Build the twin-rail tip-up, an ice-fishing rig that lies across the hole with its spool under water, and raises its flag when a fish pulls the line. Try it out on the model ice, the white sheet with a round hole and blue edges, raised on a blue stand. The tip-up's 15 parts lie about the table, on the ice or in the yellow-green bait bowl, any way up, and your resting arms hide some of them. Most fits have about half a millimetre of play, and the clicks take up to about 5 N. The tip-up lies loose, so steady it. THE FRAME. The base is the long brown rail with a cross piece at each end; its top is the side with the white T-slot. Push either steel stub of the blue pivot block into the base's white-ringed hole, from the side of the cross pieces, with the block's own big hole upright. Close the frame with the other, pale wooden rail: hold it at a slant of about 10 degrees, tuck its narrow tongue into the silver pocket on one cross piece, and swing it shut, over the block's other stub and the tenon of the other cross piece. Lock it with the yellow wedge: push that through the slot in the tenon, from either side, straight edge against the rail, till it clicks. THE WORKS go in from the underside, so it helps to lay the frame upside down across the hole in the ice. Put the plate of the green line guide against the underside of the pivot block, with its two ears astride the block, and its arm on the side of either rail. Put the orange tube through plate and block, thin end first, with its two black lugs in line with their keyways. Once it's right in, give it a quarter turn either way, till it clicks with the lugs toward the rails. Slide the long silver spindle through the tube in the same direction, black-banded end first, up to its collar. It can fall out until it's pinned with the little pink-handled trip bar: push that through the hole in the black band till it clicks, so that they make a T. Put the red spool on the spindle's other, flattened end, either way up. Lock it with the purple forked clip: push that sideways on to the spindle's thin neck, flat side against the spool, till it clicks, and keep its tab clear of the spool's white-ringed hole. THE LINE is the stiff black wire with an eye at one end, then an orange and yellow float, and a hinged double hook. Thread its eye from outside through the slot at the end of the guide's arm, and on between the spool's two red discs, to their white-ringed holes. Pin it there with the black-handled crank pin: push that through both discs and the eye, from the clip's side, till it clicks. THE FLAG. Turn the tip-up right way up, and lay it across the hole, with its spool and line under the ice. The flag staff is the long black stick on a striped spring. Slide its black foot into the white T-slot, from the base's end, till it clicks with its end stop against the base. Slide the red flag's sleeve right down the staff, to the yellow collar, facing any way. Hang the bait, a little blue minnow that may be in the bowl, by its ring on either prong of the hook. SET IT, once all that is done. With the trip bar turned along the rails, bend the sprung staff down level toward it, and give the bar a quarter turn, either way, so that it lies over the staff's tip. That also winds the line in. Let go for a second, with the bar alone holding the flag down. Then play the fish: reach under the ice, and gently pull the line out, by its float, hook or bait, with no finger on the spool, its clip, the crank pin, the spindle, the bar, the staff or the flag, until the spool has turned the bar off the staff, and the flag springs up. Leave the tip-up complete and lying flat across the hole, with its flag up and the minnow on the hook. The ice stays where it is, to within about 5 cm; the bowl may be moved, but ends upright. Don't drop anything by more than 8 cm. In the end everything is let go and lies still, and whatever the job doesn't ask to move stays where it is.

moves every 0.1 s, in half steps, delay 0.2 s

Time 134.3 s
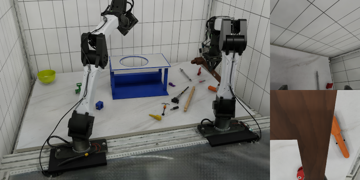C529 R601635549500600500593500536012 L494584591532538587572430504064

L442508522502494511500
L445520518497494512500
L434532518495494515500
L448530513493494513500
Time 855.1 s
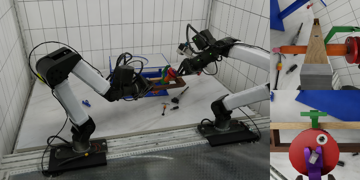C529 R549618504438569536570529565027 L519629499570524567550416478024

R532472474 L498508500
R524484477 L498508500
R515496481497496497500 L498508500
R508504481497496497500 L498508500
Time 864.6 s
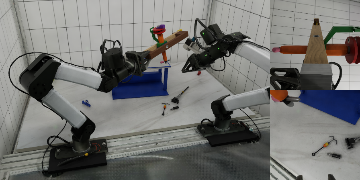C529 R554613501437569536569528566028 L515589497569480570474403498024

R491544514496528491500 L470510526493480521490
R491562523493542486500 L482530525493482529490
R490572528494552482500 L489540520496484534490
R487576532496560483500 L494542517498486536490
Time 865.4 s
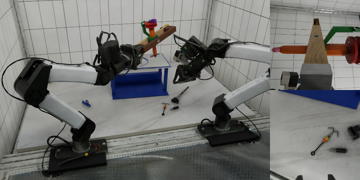C529 R545629499458580543586521546028 L507586502559487580487401493024

R493566531507564487500 L489520512505488534490
R493568529507564487500 L489522512505488532490
R494562527508562490500 L492524510503490531490
R492554525510558490500 L492522510502490529490
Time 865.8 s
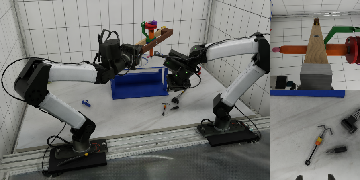C529 R540642502480584550597511520028 L506587504556491582499401489024

R493540523512550492500 L492518508503492525490
R498526520512540494500 L492516508501494521490
R504518519512534494500 L492516506502494519490
R509514516510528492500 L494514507500494518490
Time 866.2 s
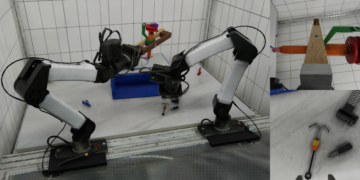C529 R537652503498585552600505497028 L506588504554494584508401487024

R511514515508524490500 L495512505500496516490
R516514512509520488500 L495512505500496516490
R518512512509516488500 L495512503501496515490
R520510513509514488500 L495512503501496515490
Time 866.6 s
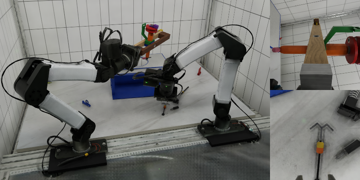C529 R534655504503585552599505485028 L505589505553495584513402486024

R520510513507514485500 L495512505501496515490
R520508511507514485500 L495512503499496514490
R522504511507510485500 L495510503499496512490
R528498510507506485500 L495510503500496510490
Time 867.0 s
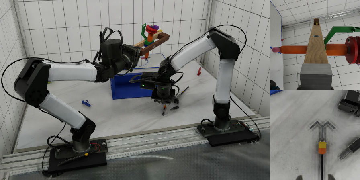C529 R532658505507585552598505479028 L505589505553496585516402486024

R533496509507504485500 L497508503498498510490
R533494509508504483500 L498508502498498508490
R533494509508502483500 L498508502498498508490
R533494509508502483500 L498508502498498508490
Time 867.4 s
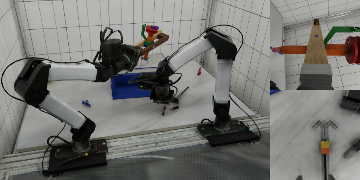C529 R532658505507585552597506477028 L505589505552497585517403486024

R533496509508502483500 L498508502498498508490
R533496509508502483500 L498510502498498508490
R533496509508502483500 L498508502498498508490
R533496509508502483500 L498508502498498508490
R533496509508502483500 L498508502498498508490
R531496507507500485500 L498508502498498508490
R523498505505500489500 L498508502500498508490
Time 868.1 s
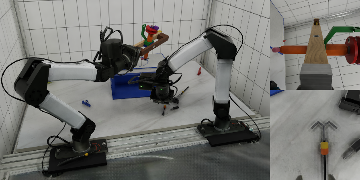C529 R533658505509584553597504476028 L505590505552497585518403486024

R518500502502500492500 L498506502501498506490
R514502501501500494500 L500506500
R512502501 L500504500
R512502501 L500504500
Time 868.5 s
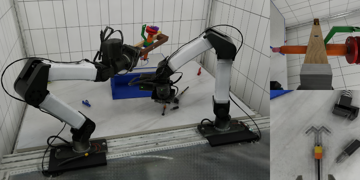C529 R534657506512583554597502476028 L504590505552498586520403486024

R510502500 L500506500
R510502500 L500506500
R510502500 L500504500
R510502500 L500506500
R510502500 L500506500
R510502500 L500504500
R508502500 L500504500
R508502500 L500506500
R511512507 L500504500
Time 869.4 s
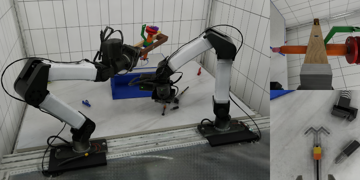C529 R535657506512583555597501476028 L504590506551498586520403486024

R512520511 L500506500
R511526515 L502506500
R510524512 L500506500
R508522512 L500506500
R506520512 L502504500
R507522514 L500506500
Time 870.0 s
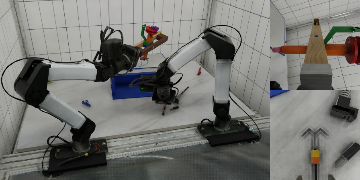C529 R536660507513583555597501476028 L504590506551498586520403486024

R509524514 L500504500
R507524514 L500504500
R506518510 L502506500
R505512507 L500504500
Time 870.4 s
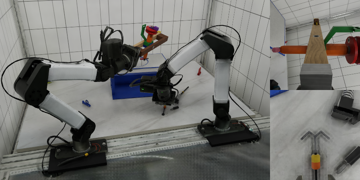C529 R536662509513583555597501476028 L504590506551498586520403486024

R505510505 L500504500
R507508504 L500504500
R507508504 L502504500
R509508504 L500504500
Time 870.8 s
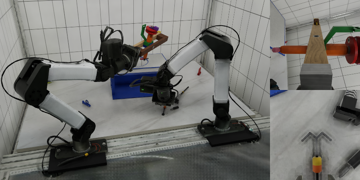C529 R536663509512583555597501476028 L504590506551498586520403486024

R509508504 L500504500
R507508504 L500504500
R507508504 L502506500
R508508502 L500504500
R508508502 L500504500
R507508504 L500506500
R507508504 L500504500
R507508504 L500504498
R508508502 L500504500
R510508502 L500504500
R508506502 L500504500
R505506503 L502504500
R505504503 L502504500
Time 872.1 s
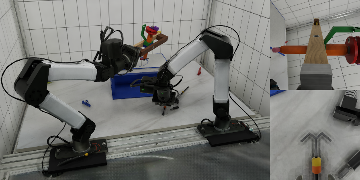C529 R536663509513583555597501476028 L504590506551498586520403486024

R505504503 L500504500
R506504501 L500504500
R506504501 L502504500
R506504501 L500504500
R506504501 L500504500
R506504501 L502504500
R503504503 L500504500
R503508507 L500504500
R502512509 L502504500
R502516511 L500504500
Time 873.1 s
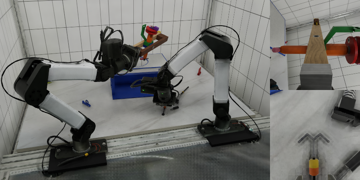C529 R537664510513583555597500477028 L504590506551498586520403486024

R500516510 L500504500
R498516510 L500504500
R498516510 L500504500
R498512508 L500504500
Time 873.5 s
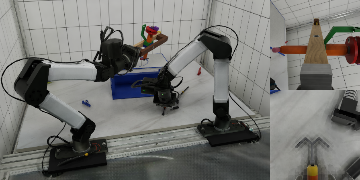C529 R538666511514583555597500476028 L504590506551498586520403486024

R497508505 L500504500
R496502501
L500504500
hold
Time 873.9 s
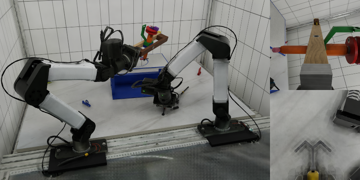C529 R537667512513583555597500477028 L504590506551499586521403486024

hold
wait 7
R500500500500500500472
R502498500500500500472
R502498500500500500490
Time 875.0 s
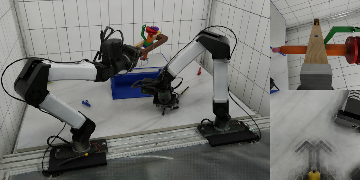C529 R537668512513583555597500477011 L504590506551499586521403486024

R502498500500500500490
R500498500500500500490
hold
R501478496
R500458492
R510440500
R516424510499502504490
R538424523497502505490
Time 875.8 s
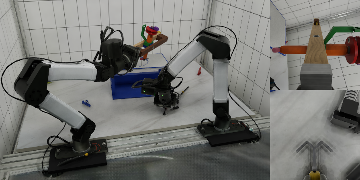C529 R538666512515583554597498477011 L504590506551499586521403486024

R556434533493502503490
R550456525494500501490
R556470515490496498490
R565476511488494497490
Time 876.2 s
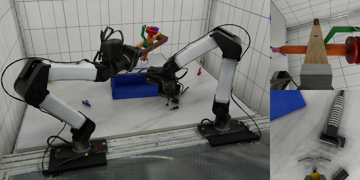C529 R545654518514582555596502473011 L504590505551499586521403486024

R567474513488494499490
R573468514491494502490
R572472510493492503490
R572476506493490503490
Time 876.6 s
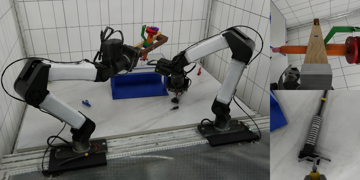C529 R554651521515583553596500472011 L504591505551499586521403486024

R573478502493490503490
R570480497496488501490
R563484494496488501490
R551488491498486502490
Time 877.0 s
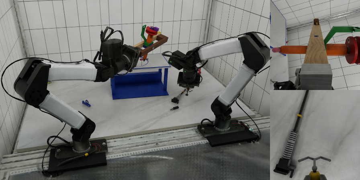C529 R570646524516584552596500471011 L504591505551499586521403486024

R539492490498488502490
R529494490500488502490
R521494490499488504490
R510496494499490504490
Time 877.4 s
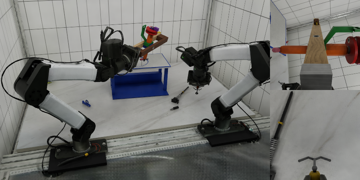C529 R580645523517583553596498473011 L504591505551499586521403486024

R506496493499492506490
R503498495501492506490
R506498493501494506490
R506496493503494507490
